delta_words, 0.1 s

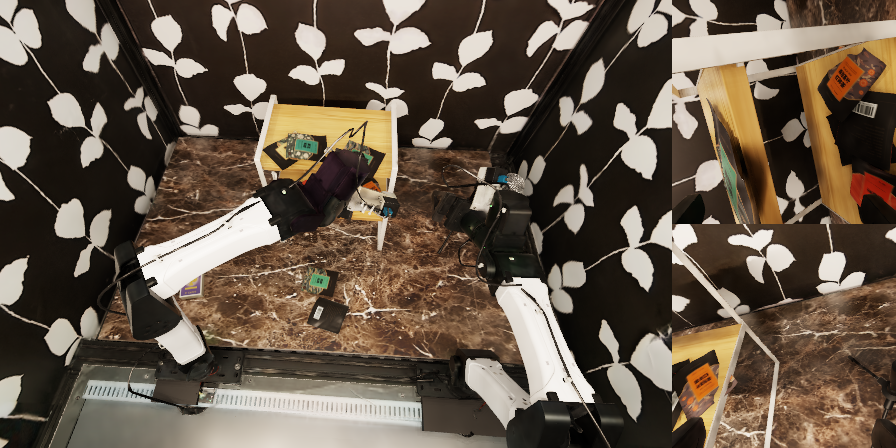R 274 632 450, -17 42 89, 93 37 1, 94. L 40 567 459, 32 52 79, -23 85 -47, 87. Camera 890, 1 85 52, 100 -1 0

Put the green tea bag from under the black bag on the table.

R right 0 L right 3 away 5 cw 1 tipright 1 close 6
